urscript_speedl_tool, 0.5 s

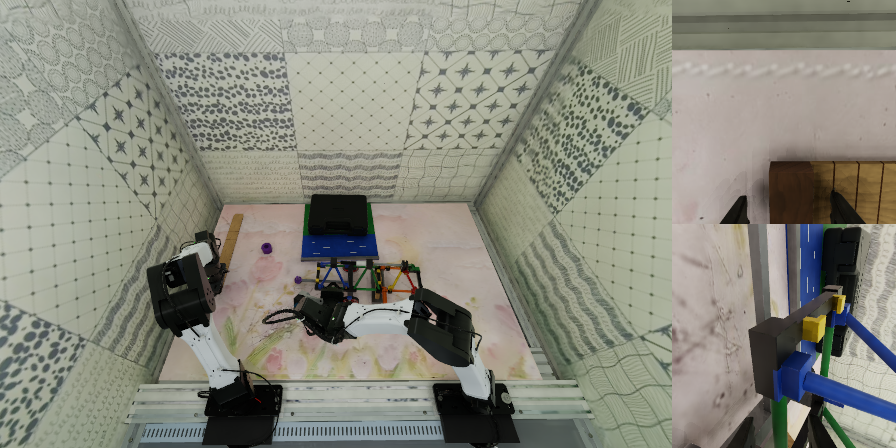R -15 798 392, 4 50 86, 3 -86 50, 30. L -434 859 429, -25 97 0, -2 -1 100, 48. Camera 877, -1 77 64, 100 1 0

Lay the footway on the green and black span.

speedl(in_tool([0.001, -0.001, 0.000, 0.00, 0.00, 0.00]), a=5) # right
rq_move(255) # right
speedl(in_tool([-0.004, 0.001, 0.002, 0.01, 0.01, 0.02]), a=5) # left
rq_move(243) # left
